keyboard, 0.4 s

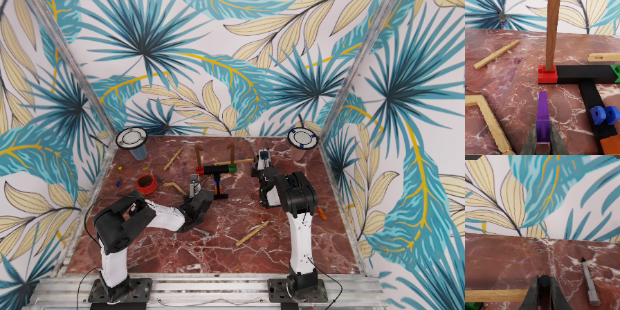R 140 829 650, -15 8 98, 99 0 15, 13. L -139 845 489, -11 41 91, 99 0 12, 13. Camera 911, 2 78 63, 100 -2 0

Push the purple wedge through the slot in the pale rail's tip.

R> a10 s3 x13 L> x13
